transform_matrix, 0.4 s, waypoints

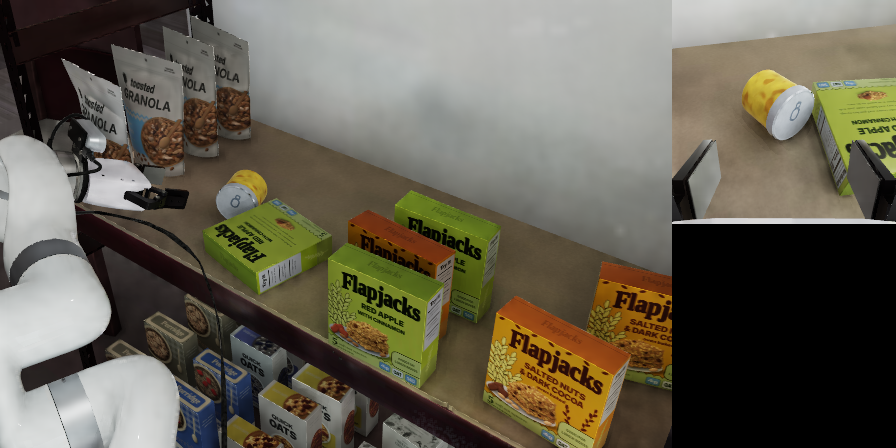R 473 526 98, 86 -32 -40, -34 -94 3, 87. Camera -213 -326 744, 66 50 -56, 60 -80 0
matrix: 0.386 -0.336 0.859 0.473 -0.107 -0.941 -0.320 0.526 0.916 0.031 -0.399 0.098; gripper: 0.087

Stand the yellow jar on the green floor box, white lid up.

matrix: 0.572 0.052 0.819 0.525 0.165 -0.985 -0.052 0.501 0.803 0.165 -0.572 0.090; gripper: 0.089
